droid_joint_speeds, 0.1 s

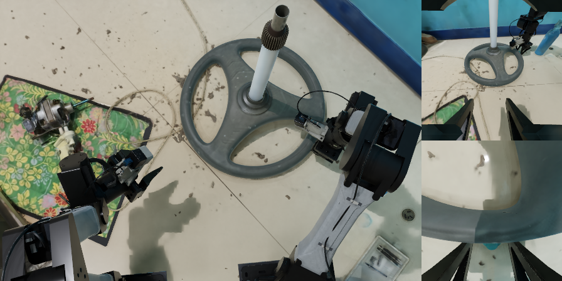R joints -31 144 73 -19 -7 -85, 331 -361 14, 7 10 -99, 81 -59 0, 58. L joints 10 98 18 28 53 47, 288 98 205, 51 -72 -47, -83 -56 -3, 55. Camera 107 -25 1145, 23 -2 -97, -9 -100 0

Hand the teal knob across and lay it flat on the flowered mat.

[-0.01, -0.01, -0.02, 0.01, 0.00, -0.01, 0.37, 0.00, 0.00, 0.00, 0.00, 0.00, 0.00, 0.39]
